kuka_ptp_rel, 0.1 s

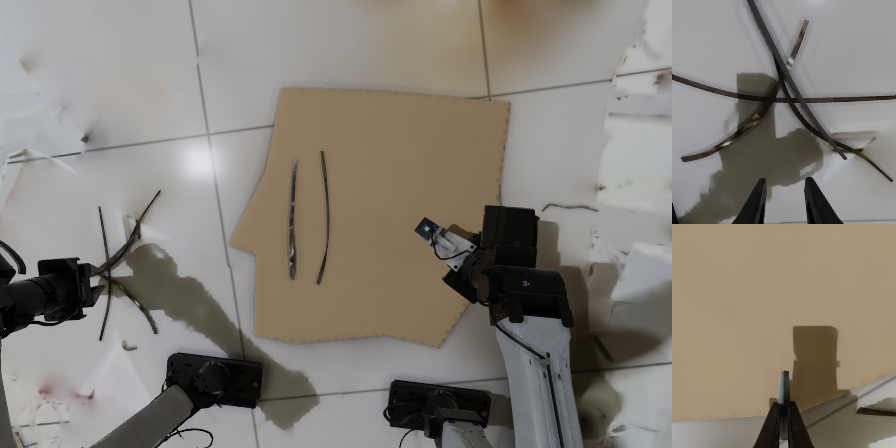R joints 1 101 69 -59 0 -57, 307 -223 69, -1 0 -100, 85 -52 -1, 8. L joints 48 97 69 -63 1 -52, 195 446 87, -1 -2 -100, 98 18 -1, 30. Camera 397 -13 746, -8 4 -100, 11 -99 -5

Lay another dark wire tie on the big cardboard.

R: GRIP(0.0)
L: PTP_REL {A1 2.13, A2 1.58, A3 1.96, A4 -0.34, A5 0.02, A6 -0.79}
L: GRIP(31.3)
